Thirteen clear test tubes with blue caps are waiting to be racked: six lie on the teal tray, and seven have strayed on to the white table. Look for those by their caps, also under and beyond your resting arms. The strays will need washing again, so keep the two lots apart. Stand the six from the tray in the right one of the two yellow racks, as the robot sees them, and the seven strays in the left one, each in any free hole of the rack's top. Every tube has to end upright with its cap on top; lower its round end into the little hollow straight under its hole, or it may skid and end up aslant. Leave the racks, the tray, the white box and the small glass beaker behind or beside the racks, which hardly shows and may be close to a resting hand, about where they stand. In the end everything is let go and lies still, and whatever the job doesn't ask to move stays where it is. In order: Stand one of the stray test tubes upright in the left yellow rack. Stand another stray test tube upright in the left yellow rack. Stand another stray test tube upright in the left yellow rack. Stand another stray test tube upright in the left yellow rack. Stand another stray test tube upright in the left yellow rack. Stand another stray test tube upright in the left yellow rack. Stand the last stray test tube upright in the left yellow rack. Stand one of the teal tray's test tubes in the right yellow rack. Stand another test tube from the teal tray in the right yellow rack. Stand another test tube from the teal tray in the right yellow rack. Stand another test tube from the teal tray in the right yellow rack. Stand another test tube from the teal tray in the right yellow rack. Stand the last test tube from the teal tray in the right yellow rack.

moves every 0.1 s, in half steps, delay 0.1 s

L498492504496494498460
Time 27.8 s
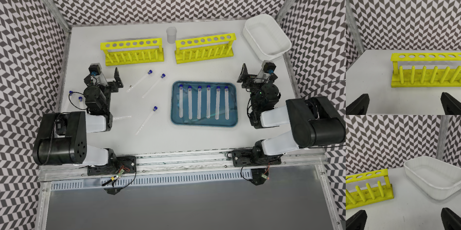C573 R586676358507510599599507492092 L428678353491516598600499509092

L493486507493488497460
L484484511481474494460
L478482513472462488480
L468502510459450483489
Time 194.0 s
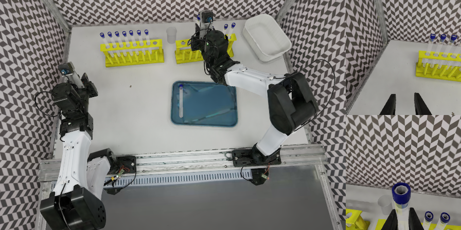C573 R524651389477514596597500523015 L412662338477534591597500525025

R500504500
R500504500
R500506500
R492508513
R482510527
R471516545
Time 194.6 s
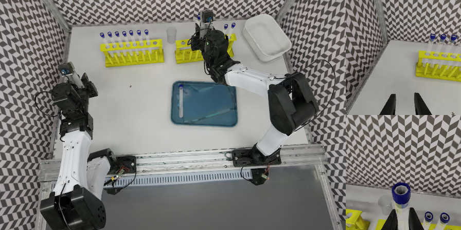C573 R523649390477513596597501523015 L412662338477534591597500525025

R463538555
R473574538492500496490
R487592516491500494490
R498592504492500496490
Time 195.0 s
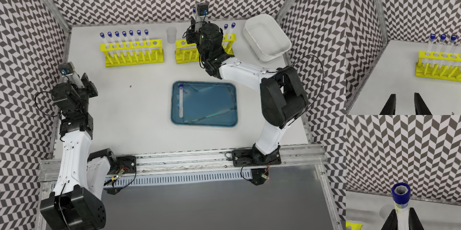C573 R519652396477513596597501523015 L412662338477534591597500525025

R500590503
R500596503
R498600504
R498600501
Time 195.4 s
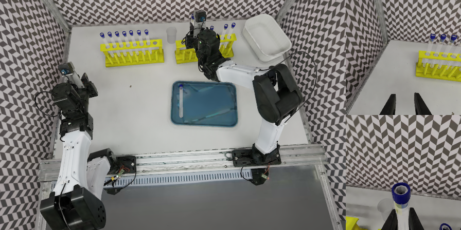C573 R519660396477514596597500523015 L412662338477534591597500525025

R498596501
R500594500
R500592500
R498582504
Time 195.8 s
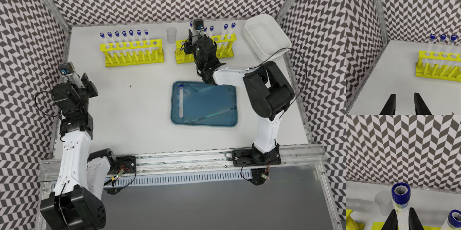C573 R518670396477514596597500523015 L412662338477534591597500525025

R496572508
R498556504
R500542503
R500530503
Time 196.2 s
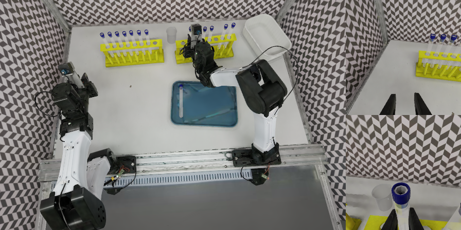C573 R518675397477515596597500523015 L412662338477534591597500525025

R500528503
R501532502
R500530500
R500522500
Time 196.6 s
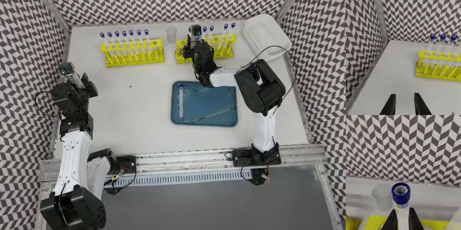C573 R518678397477515596597500523015 L412662338477534591597500525025

R502510499
hold
hold
R502504499
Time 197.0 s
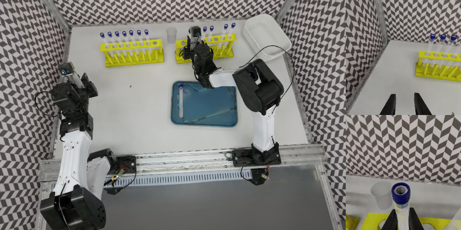C573 R518678397477515596597500523015 L412662338477534591597500525025

R502506499
R502506499
R502506499
R502506499
R502506499
R502504499
R500504500
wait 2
R500502500500500500514
R500502500500500500510
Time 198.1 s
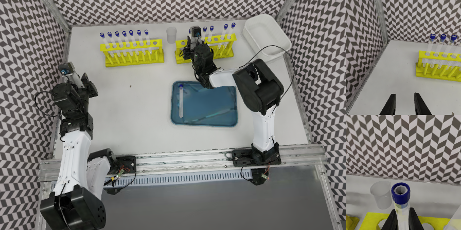C573 R518678397477515596597500523016 L412662338477534591597500525025

R501480484501500502509
R503456469505500504500
R505444438497500502500
R507418417492504503500
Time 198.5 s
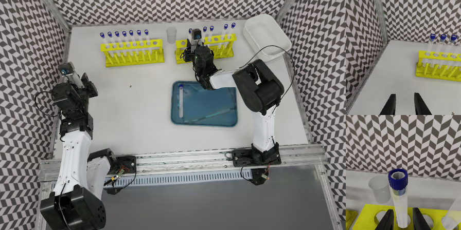C573 R520682394478519595597498523025 L412662338477534591597500525025

R494412411479506505500
R485430415465510502500
R486488424445512495500
R493536427429514486500
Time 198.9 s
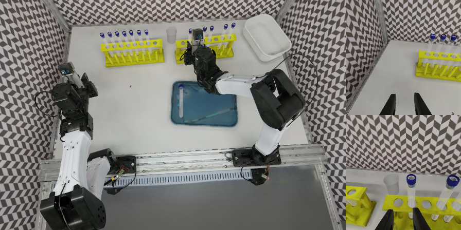C573 R517669381477529593597504523025 L412662338477534591597500525025

R497552422421514485500
R500552410418514484500
R501540397414514485500
R498536389410514487500
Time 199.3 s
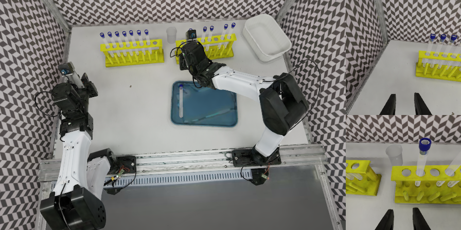C573 R513676372484562577598506517025 L412662338477534591597500525025

R496546376400512487500
R498572365389512485500
R507584356385510483500
R512576353384510484500
